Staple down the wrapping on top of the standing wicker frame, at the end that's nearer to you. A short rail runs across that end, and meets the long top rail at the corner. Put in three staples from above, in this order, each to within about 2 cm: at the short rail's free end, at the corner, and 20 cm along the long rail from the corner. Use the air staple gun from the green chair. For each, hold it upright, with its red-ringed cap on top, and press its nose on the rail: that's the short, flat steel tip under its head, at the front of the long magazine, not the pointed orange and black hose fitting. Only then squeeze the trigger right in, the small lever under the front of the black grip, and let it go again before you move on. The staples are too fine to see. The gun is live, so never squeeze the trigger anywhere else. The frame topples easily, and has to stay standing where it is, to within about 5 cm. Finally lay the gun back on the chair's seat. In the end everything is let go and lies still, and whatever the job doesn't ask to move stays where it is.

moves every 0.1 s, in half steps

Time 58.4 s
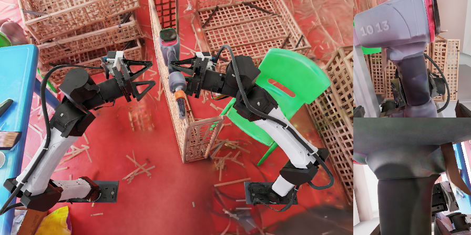C566 R497628344404499528491596474047 L486630343591500542501400497091

R521412474532498516490 L499510496494504499500
R520414473532498516490 L502510499
R522418473534500515490 L501506502
R526422475532502513490 L500500500
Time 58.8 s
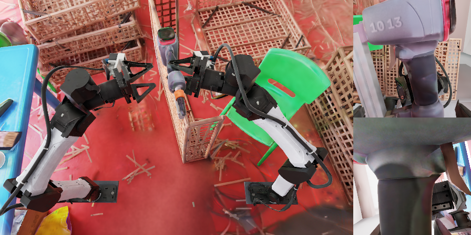C566 R496625343403495526489596474047 L487632343591501541501400500091

R524430479530504510490
R522450483525504506490
R514472489517504502490
R510490493508502501490
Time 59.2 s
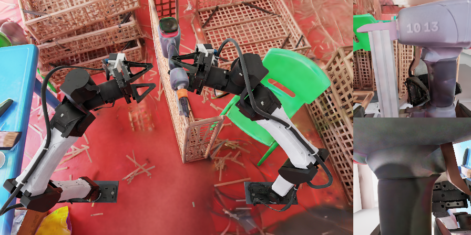C566 R498619342404489525485598485047 L486632343591501541501400500091

R510494493
R510494493
R508496494
R506500498
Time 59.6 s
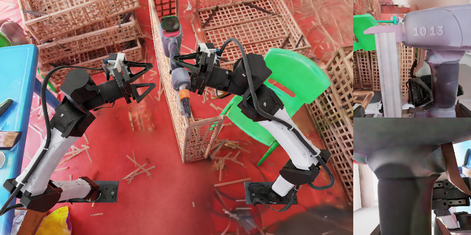C566 R499616340404487525484598487047 L486632343591501541501400500091

R500506503
R495514506
R492518509496502495490
R493516508
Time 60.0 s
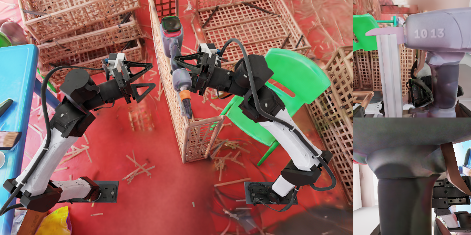C566 R500617340404488525484598487047 L486632343591501541501400500091

R495508506
R496506505
R495506504
R495504504
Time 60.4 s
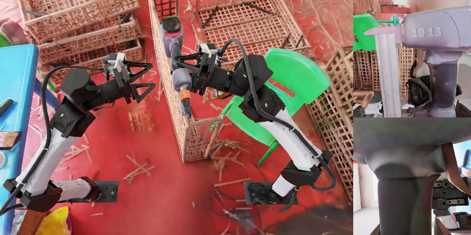C566 R500617341404488526485598487047 L486632343591501541501400500091

R495502504
R497500502
R497500502
R497498502
R497498502
R508498507
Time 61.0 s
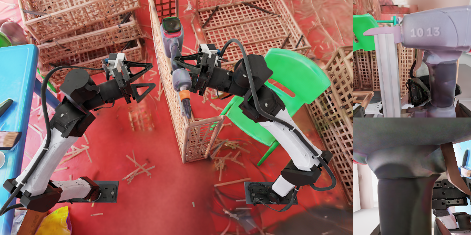C566 R500617341404489526485598487047 L486632343591501541501400500091

R518500511500502497490
R548504521500506493490
R579502529502508489490
R617494540505514486490
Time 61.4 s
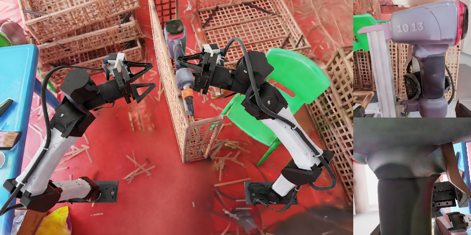C566 R504623345404497528492598483047 L486632343591501541501400500091

R646478538510516487490
R655470527515516486490
R650466513520512487490
R629482506522506483490
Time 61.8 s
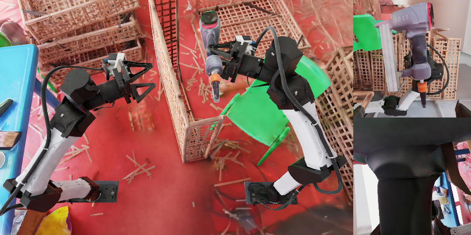C566 R527626358410509542501598482047 L486632343591501541501400500091

R612502506523504478490
R597532513522504473490
R588554524522506469490
R586572531521508464490
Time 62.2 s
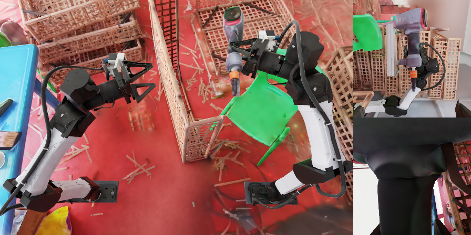C566 R543632365416518551515598490047 L486632343591501541501400500091

R585592534516508461490
R585602534512506459490
R586606528510506457490
R588608517510502457490
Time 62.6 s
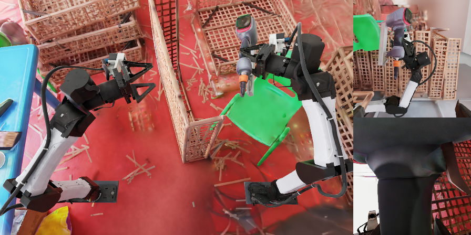C566 R557649373425534557535593491047 L486632343591501541501400500091

R588606507509500456490
R586604495509496456490
R584600489509494456490
R580600477508488457490
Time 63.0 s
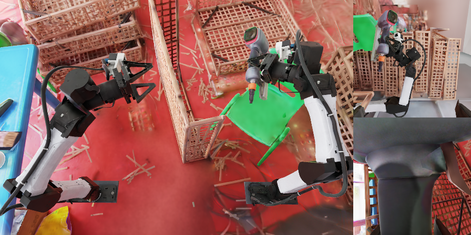C566 R571668376437550559557582491047 L486632343591501541501400500091

R579604469503484458490
R572608456499480458490
R568610447497476460490
R561610437494472462490
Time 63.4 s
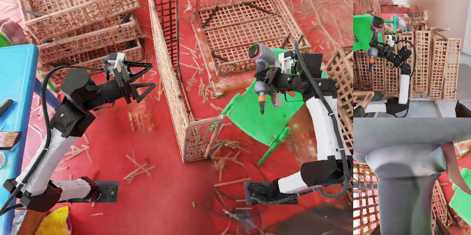C566 R584686373448567554576564493047 L486632343591501541501400500091

R556608431494470465490
R546604421492468469490
R536602411488464471490
R525600399485462476490
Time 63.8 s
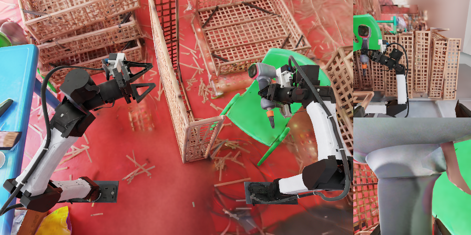C566 R593704363458580543589545503047 L486632343591501541501400500091

R517600395483460480490
R511602402482464486490
R509606411481468492490
R503610433484478499490
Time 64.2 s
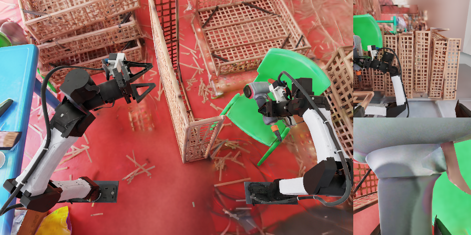C566 R596719352464588531593532518047 L486632343591501541501400500091

R497614452486488505490
R492604463487496510490
R488600464484500515490
R485584464480502517490
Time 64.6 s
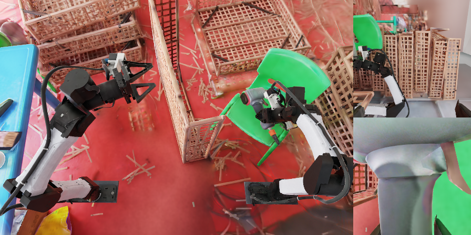C566 R598732353467588533593526524047 L486632343591501541501400500091

R484576462477504520490
R483560458474504519490
R483548458477504520490
R484540459477504520490
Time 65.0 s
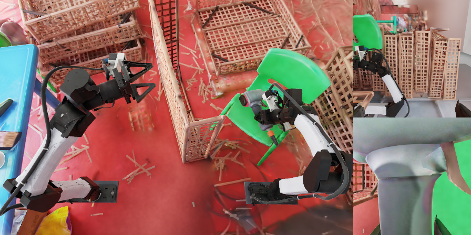C566 R598735353467588533593526525047 L486632343591501541501400500091

R484538459477504520490
R484536459477506520490
R484536459477506520490
R482532463479506518490
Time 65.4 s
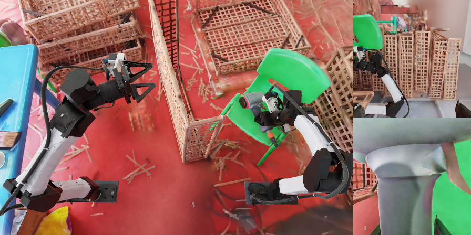C566 R598738350465589529593529523047 L486632343591501541501400500091

R482520473485504516490
R483504488492502513490
R488494497500500510490
R493494500500500507490
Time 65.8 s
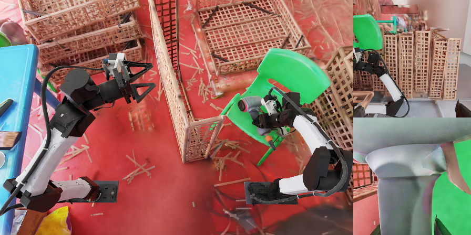C566 R596740348460588525591536519047 L486632343591501541501400500091

R497498500
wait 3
R502504499
R502508499
R502520499
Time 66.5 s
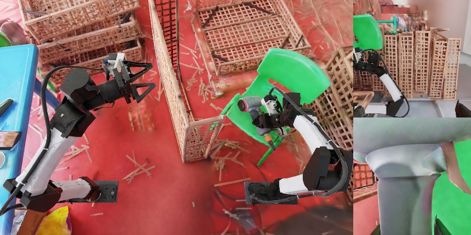C566 R596740348459588525591537519047 L486632343591501541501400500091

R500532500
R501538502
R500542500496498498490
R502538499
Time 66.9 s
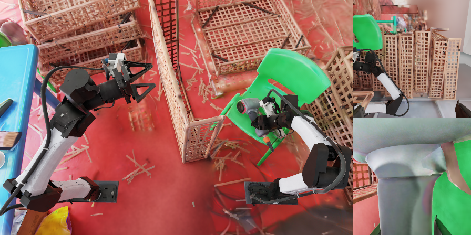C566 R596746348459588524591537519047 L486632343591501541501400500091

R502532499
R500526500
R500522500
R500518500
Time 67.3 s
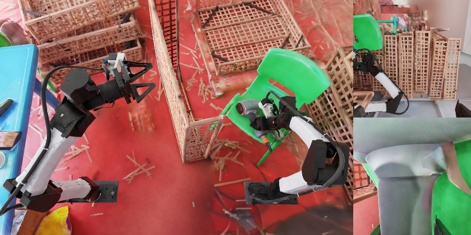C566 R596749348459588524591537519047 L486632343591501541501400500091

R502516499
R502512499
R500510500
R500508500502498499522
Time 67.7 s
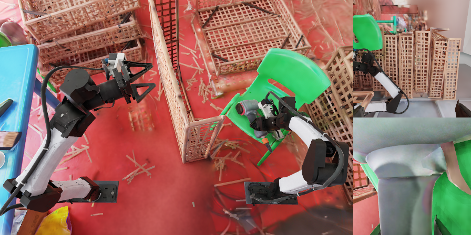C566 R596750348459588524591537519048 L486632343591501541501400500091

R500506500500498497522
R505502496499498498518
R514506482491502492500
R522492479491504492500
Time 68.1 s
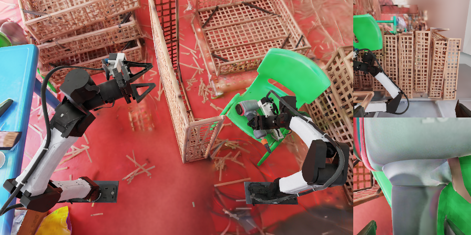C566 R594747349456586527589539523068 L486632343591501541501400500091

R528476477491504492500
R533456478493504490500
R533444478494504489500
R532432476494502489500
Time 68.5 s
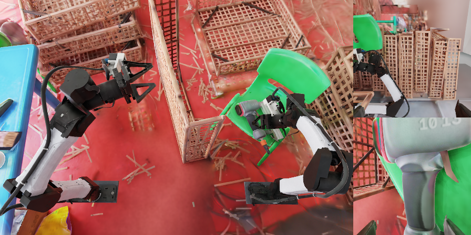C566 R597737347456586526589540521068 L486632343591501541501400500091

R531424474496502491500
R528428477496502491500
R526434478496502491500
R521458482493502490500
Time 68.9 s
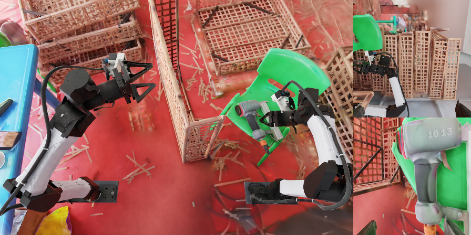C566 R600721344456585528589539523068 L486632343591501541501400500091

R521480484491504492500
R516502485488504491500
R516514485488504491500
R515518486488504491500
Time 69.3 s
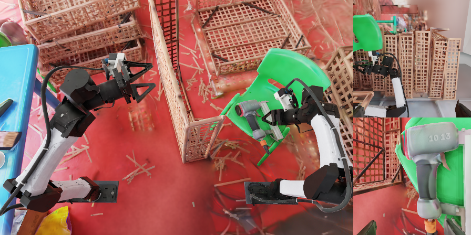C566 R600718344456585528589539523068 L486632343591501541501400500091

R515518486488504491500
R515518486488504491500
R515518486488504491500
R514518489491504492500
R512516493492504493500
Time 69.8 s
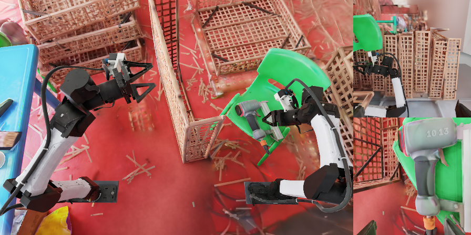C566 R601718343458587527590537522068 L486632343591501541501400500091

R508512494494502495500
R504510495493502498500
R502508499
R500508500
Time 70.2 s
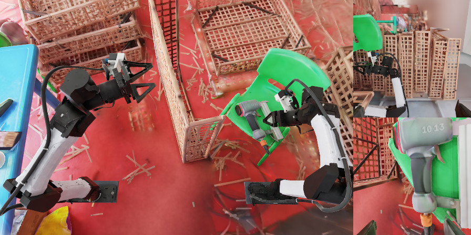C566 R602719342460588525591536520068 L486632343591501541501400500091

R498506501
R497504500
hold
hold
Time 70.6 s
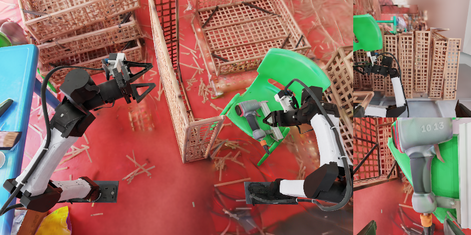C566 R602720342460588525591536520068 L486632343591501541501400500091

hold
hold
hold
hold
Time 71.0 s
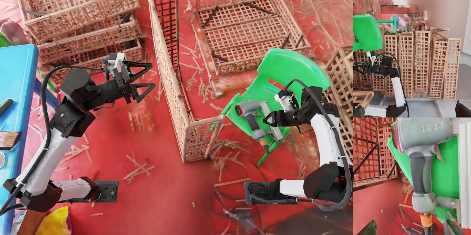C566 R602720342460588525591536520068 L486632343591501541501400500091

hold
hold
hold
hold
